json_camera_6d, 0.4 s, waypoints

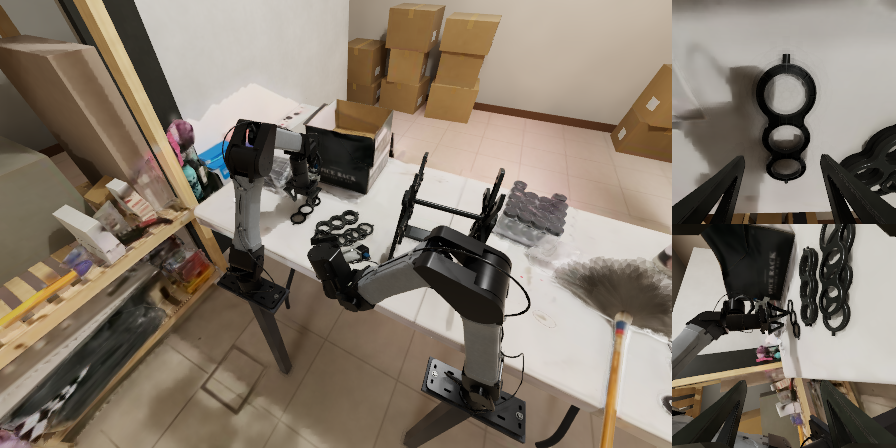R -40 58 766, -22 -47 86, 9 87 49, 78. L -121 -86 1024, 3 71 70, 89 31 -34, 79. Camera 706, 0 -71 -71
{"right": {"position": [-0.040, 0.058, 0.766], "rotation": [0.972, -0.181, 0.147, 0.087, 0.866, 0.492], "gripper": 0.078}, "left": {"position": [-0.121, -0.086, 1.024], "rotation": [0.459, -0.633, 0.623, 0.888, 0.306, -0.344], "gripper": 0.079}}

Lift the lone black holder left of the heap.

{"right": {"position": [-0.040, 0.058, 0.767], "rotation": [0.972, -0.182, 0.147, 0.088, 0.866, 0.492], "gripper": 0.078}, "left": {"position": [-0.118, -0.057, 1.047], "rotation": [0.460, -0.619, 0.637, 0.888, 0.320, -0.330], "gripper": 0.080}}
